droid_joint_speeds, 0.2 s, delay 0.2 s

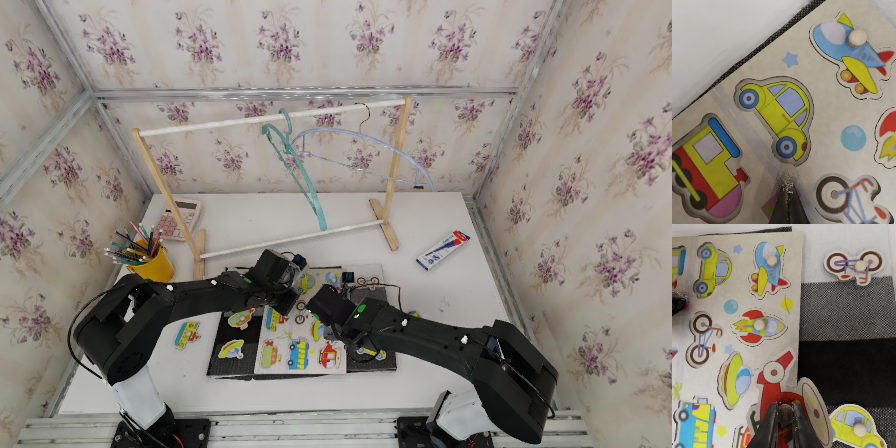R joints 54 82 50 -36 21 51, 229 -91 88, 51 6 -86, 1 -100 -7, 12. L joints -38 103 55 -10 2 1, 328 47 30, 41 -34 -85, -63 -77 1, 0. Camera -134 -65 875, 65 -1 -76, -1 -100 1

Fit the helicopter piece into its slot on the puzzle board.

[0.27, 0.29, 0.23, -0.26, 0.05, 0.68, 1.00, 0.00, 0.00, 0.00, 0.00, 0.00, 0.00, 1.00]
